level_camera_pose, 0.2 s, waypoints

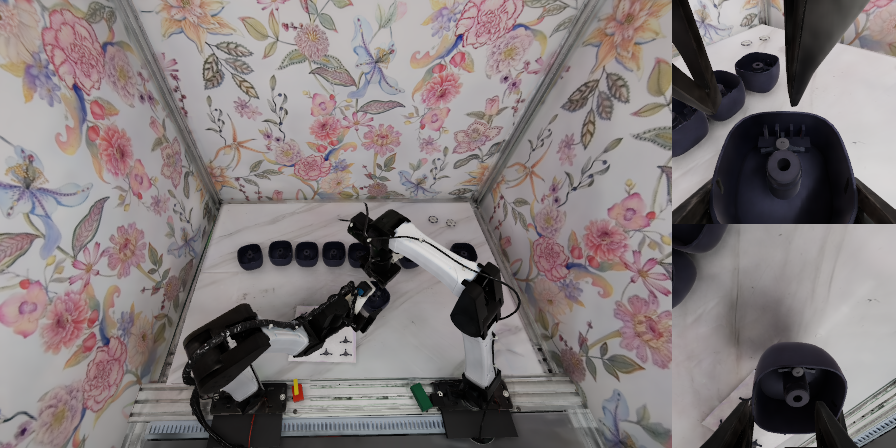R 125 752 408, 5 100 -1, 67 -4 -74, 46. L 99 798 363, 73 37 58, 62 1 -78, 83. Camera 910, 0 77 64, 100 0 0
R531688352505600499567496426046 L525700341573537558562501422083

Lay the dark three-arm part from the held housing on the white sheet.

R531687351503600500566498425046 L524698342570537561566501424072
